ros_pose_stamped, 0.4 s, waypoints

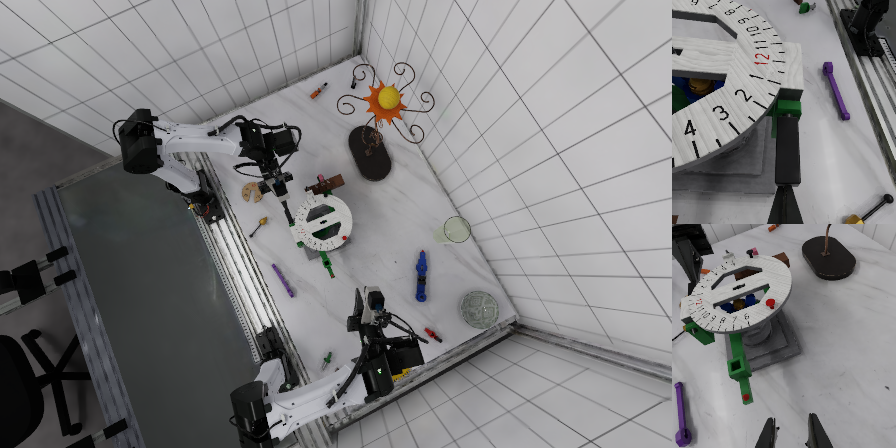R 333 -223 212, 25 81 -52, 91 -38 -17, 20. L 247 109 137, -11 -83 -54, -99 5 13, 0. Camera 297 -149 976, 8 16 -98, 89 -45 0
right_pose: {position: {x: 0.3333, y: -0.2226, z: 0.2124}, orientation: {x: -0.749, y: -0.448, z: -0.361, w: 0.328}}
right_gripper: {position: 0.0200}
left_pose: {position: {x: 0.2467, y: 0.1085, z: 0.1367}, orientation: {x: 0.628, y: -0.614, z: 0.288, w: 0.382}}
left_gripper: {position: 0.0000}

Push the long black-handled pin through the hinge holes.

right_pose: {position: {x: 0.3211, y: -0.2192, z: 0.2084}, orientation: {x: -0.755, y: -0.428, z: -0.341, w: 0.361}}
right_gripper: {position: 0.0199}
left_pose: {position: {x: 0.2432, y: 0.0960, z: 0.1456}, orientation: {x: 0.612, y: -0.615, z: 0.298, w: 0.397}}
